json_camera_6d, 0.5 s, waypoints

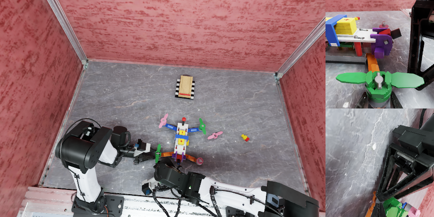R -18 233 754, -47 -12 87, -45 -82 -36, 0. L -34 206 797, 97 18 15, -8 88 -47, 27. Camera 827, 1 -47 -88
{"right": {"position": [-0.018, 0.233, 0.754], "rotation": [-0.759, 0.563, -0.328, -0.452, -0.817, -0.357], "gripper": 0.000}, "left": {"position": [-0.034, 0.206, 0.797], "rotation": [0.218, -0.444, -0.869, -0.085, 0.879, -0.470], "gripper": 0.027}}

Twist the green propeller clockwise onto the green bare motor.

{"right": {"position": [-0.036, 0.221, 0.749], "rotation": [-0.767, 0.560, -0.312, -0.444, -0.815, -0.371], "gripper": 0.000}, "left": {"position": [-0.034, 0.206, 0.797], "rotation": [0.219, -0.443, -0.869, -0.085, 0.879, -0.469], "gripper": 0.015}}
